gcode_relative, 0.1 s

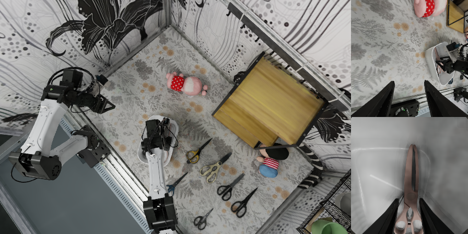R 272 70 23, 19 -1 -98, 53 -84 11, 44. L 198 354 163, 45 -32 -83, 14 -90 42, 58. Camera 272 -18 997, 13 14 -98, 74 -68 0

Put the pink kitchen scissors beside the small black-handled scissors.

T1 G91 G1 X0.0 Y0.0 Z0.0 A0.0 B0.0 C0.0 S44.4
T2 G91 G1 X0.0 Y0.0 Z0.0 A0.0 B0.0 C0.0 S58.8
